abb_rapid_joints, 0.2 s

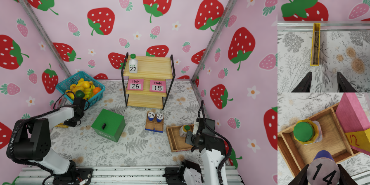R joints -19 43 37 -61 0 1, 162 -363 107, 36 -14 -92, -35 -94 0, 46. L joints 0 97 53 -37 -44 -83, 304 419 58, 12 69 -72, 99 -8 8, 43. Camera -52 -59 791, 63 0 -77, -1 -100 0
T_ROB_R: MoveAbsJ [-19.5,43.4,36.7,-61.0,0.4,0.5], vmax, fine, tool0;
T_ROB_R: g_MoveTo 45.8;
T_ROB_L: MoveAbsJ [-0.1,97.4,53.5,-36.6,-44.0,-83.2], vmax, fine, tool0;
T_ROB_L: g_MoveTo 42.8;

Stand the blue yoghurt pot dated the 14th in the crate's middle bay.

T_ROB_R: g_MoveTo 0.1;
T_ROB_L: MoveAbsJ [0.6,97.9,53.4,-40.2,-45.5,-82.7], vmax, fine, tool0;
T_ROB_L: g_MoveTo 43.7;
